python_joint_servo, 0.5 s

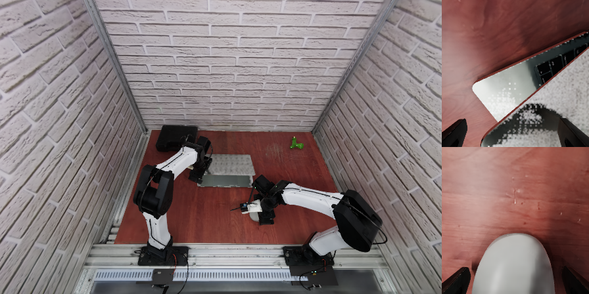R joints 42 86 45 -42 -9 -54, 173 -115 23, -3 19 -98, 100 10 -1, 93. L joints -21 106 80 -53 1 -89, 356 159 76, 15 -9 -98, 91 -38 17, 93. Camera -130 81 879, 64 -2 -77, 0 -100 2
right.servo_j([0.735, 1.508, 0.782, -0.733, -0.157, -0.948])
right.gripper.move(0.093)
left.servo_j([-0.370, 1.859, 1.397, -0.927, 0.011, -1.554])
left.gripper.move(0.093)

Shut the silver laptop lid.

left.servo_j([-0.384, 1.960, 1.322, -0.892, -0.003, -1.503])
